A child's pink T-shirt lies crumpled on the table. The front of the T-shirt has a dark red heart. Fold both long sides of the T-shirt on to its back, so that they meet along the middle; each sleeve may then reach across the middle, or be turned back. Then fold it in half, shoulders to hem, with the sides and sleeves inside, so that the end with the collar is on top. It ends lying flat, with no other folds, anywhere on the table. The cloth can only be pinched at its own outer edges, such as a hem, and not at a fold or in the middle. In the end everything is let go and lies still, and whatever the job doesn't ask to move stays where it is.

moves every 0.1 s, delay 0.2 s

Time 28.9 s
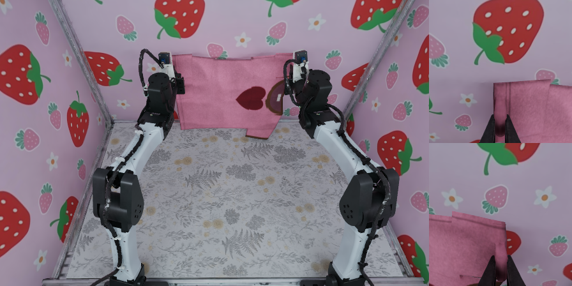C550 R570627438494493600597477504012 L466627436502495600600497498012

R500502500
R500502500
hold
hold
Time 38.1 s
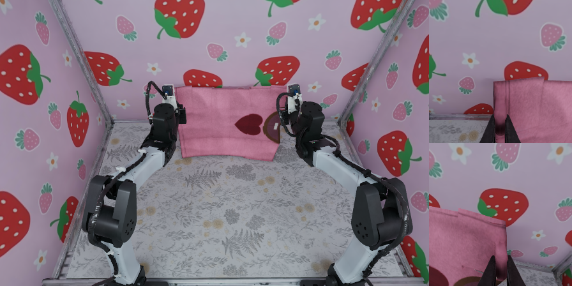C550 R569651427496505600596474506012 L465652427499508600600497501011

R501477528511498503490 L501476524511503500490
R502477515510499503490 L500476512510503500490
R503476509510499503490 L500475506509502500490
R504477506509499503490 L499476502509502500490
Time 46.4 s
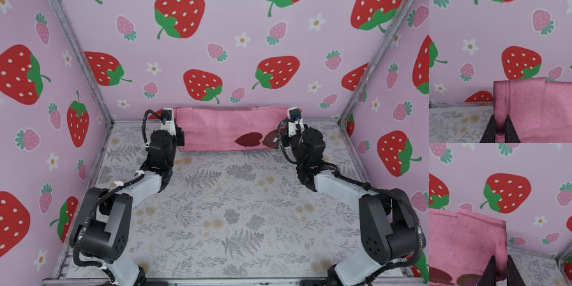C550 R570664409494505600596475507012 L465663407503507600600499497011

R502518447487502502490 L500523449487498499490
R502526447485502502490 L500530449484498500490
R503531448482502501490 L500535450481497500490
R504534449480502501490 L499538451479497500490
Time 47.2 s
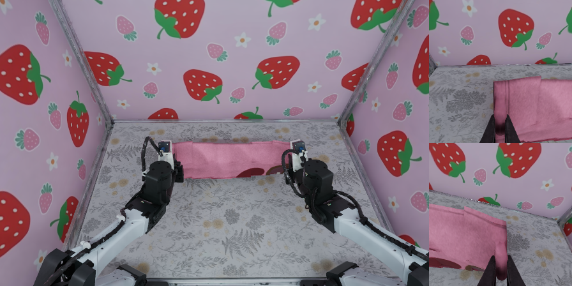C550 R568675378492527596597479514012 L466673377505529596600495496011

R502534470461502501490 L499540471459498502490
R500539467458501501490 L500544469457499502490
R500543464456500501490 L499548465455500502490
R502542462456500501490 L498547461455500502490
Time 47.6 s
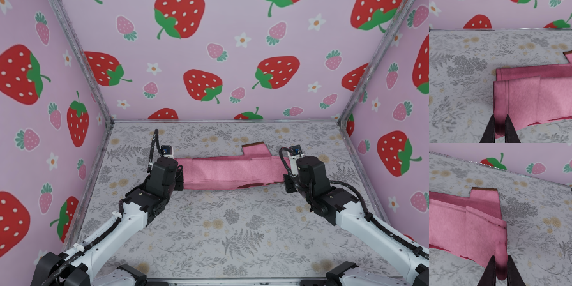C550 R568688369495561579597484519012 L466685369502562578600496500011

R502540460456500501490 L496544461455499501490
R501537459456500502490 L497541460455499501490
R500534456462500502490 L497538457461499501490
R500531452467500502490 L498536453467500501490
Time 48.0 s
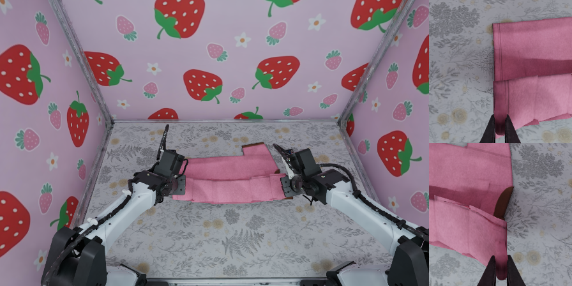C550 R568699362496585553597491522012 L467697363502586551600497500011

R499531447481500502490 L498535447481500501490
R498533445493500501490 L499537445493499502490
R499539450501500501490 L498543451500499502490
R498536466507500502490 L501539468508499501490
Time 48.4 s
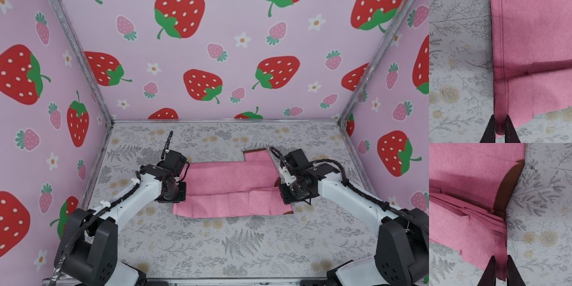C550 R568711351495597526597498523012 L466709352502597523600497502011

R500530486508502501490 L501529493511498501490
R502528493505502499490 L500523504511498502490
R505522490500502497490 L501509509509498501490
R510521483494501496490 L500504507506498502490
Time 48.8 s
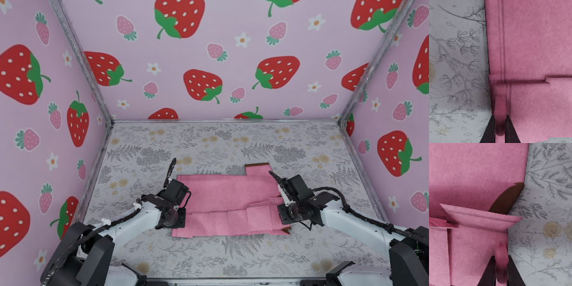C550 R566720344491592537597500524012 L466723340503597526600497501011

R512520477490500494490 L499502502502499503490
R514520474488500494490 L498502499500499503490
R514521472487500493490 L497504496499500504490
R514521472487500493490 L496504495498500504490
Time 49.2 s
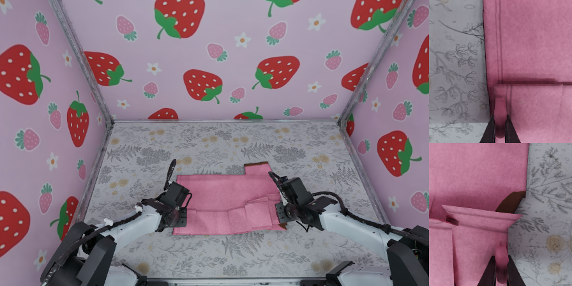C550 R564720347489589545597500523012 L467724343504594533600495502011

R514521472486500493490 L496504495498500504490
R514521472486499493490 L496504495498499503490
R514521472486499493490 L496503495498500502490
R514521472486499493490 L497502496
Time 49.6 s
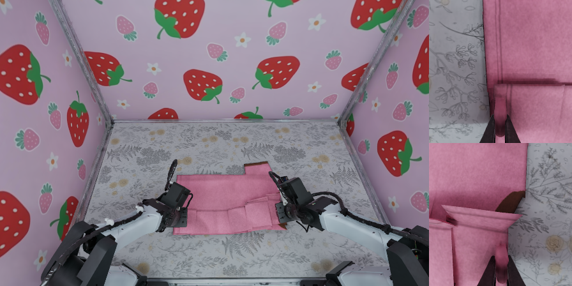C550 R564720347489589545598500522012 L467724343502594534600497502011

R514521471486499493490 L497502496
R514521471486499493490 L498501497
R514521471486499493490 L498501498
R514521471486499493490
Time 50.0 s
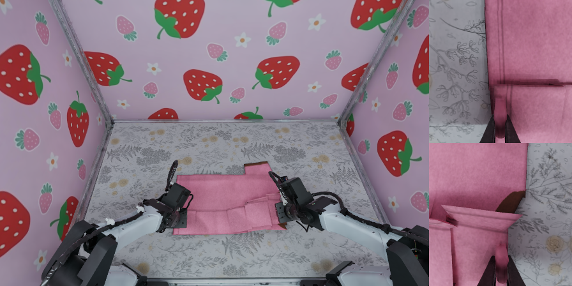C550 R564720348489588545598500522012 L467724342501594533600498502011

R514521471486499493490
R514521471486499493490
R514521471486499493490
R514521471486499493490
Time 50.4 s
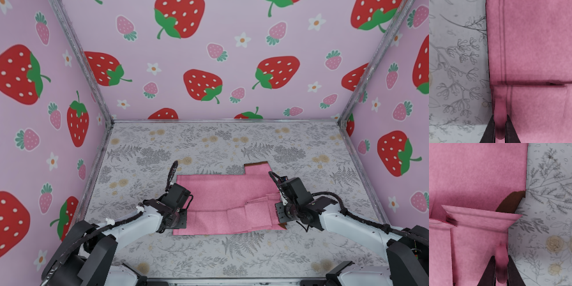C550 R564720348489588545598500522012 L466724342501595532600498502011

R514514473486499493490 L501493502
R514507475485499493490 L501486504499500500490
R514493480484499493490 L501472510498500500490
R512480486484499494490 L503458517498500499490
R511474498485499495490 L502455526498500498490
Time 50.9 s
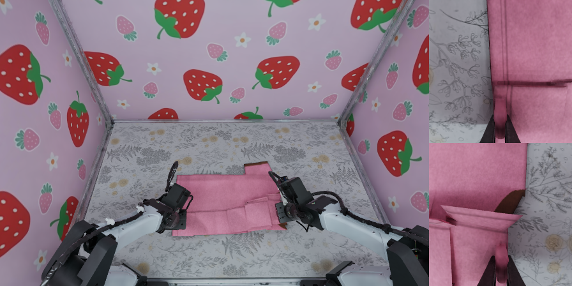C550 R565720347491590543598500522012 L466724341499595530600500502011

R509471508486498497490 L500460527495500498490
R508479508487497498490 L499473522493501499490
R506486504488497498490 L500483516493501499490
R504494494489496499490 L501491506494502499490
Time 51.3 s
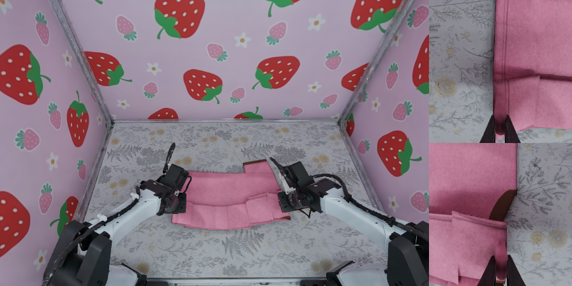C550 R567711351494593536598498520012 L466710350500595530600499503011

R503498490491497499490 L501494502496501499490
R503499489493497500490 L502495501
R502498490494498500490 L503495503
R501498492495498500490 L504495505
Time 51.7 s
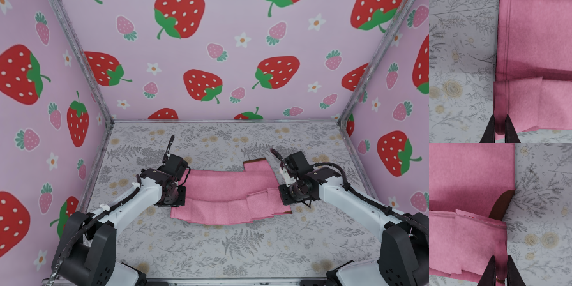C550 R568709353495595531598498522012 L465708352499597525600501502011

R501497492495499500490 L504494506501500497490
R501498494496499500490 L503495505
R501499495 L502497503
R501501496 L501499502
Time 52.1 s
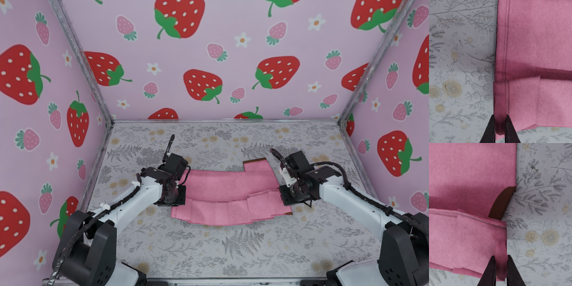C550 R568708352494595529597499523012 L466708352499597524600500502011

R501501498 L501499501
hold
hold
hold
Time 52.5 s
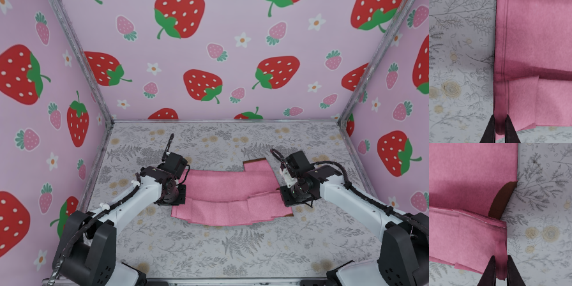C550 R568708351494596526597499523012 L466707353501597524600499502011

hold
R501498496 L498498496
R503496491 L497496491
R504497479 L495497479
R505498467 L494499467
R504508460 L495509459
R502516459 L498517458
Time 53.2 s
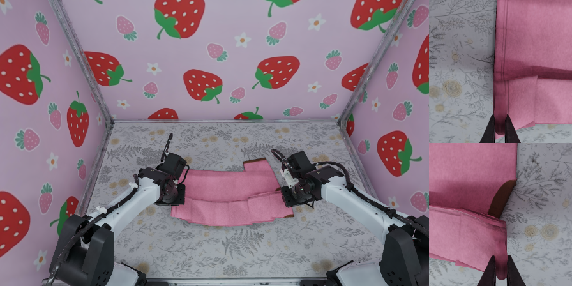C550 R569707349494596527597500523012 L466706351502597526600498502011

R501527466 L501528464498500502490
R500533474 L502534472
R499536486504503499490 L502537485503498502490
R497537495507503500490 L502537495506497501490
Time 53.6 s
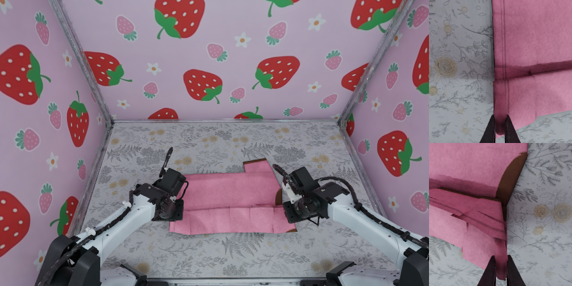C550 R569712337493597525597500525012 L465711339502597524600497500011

R498530503510503500490 L502531503509497500490
R498523508511503500490 L502525507510498500490
R498513509510502500490 L502515508509498500490
R499507507507502500490 L501508506507499501490
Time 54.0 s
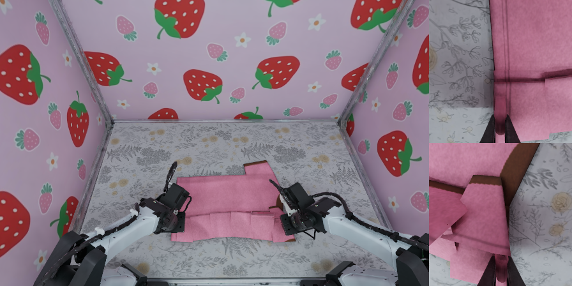C550 R568723333494596527597499525012 L466722336502597526600498501011

R500504505505502500490 L500504504504499501490
R501504502503502499490 L498504500502499502490
R503504500 L497505498
R503505499 L497506497
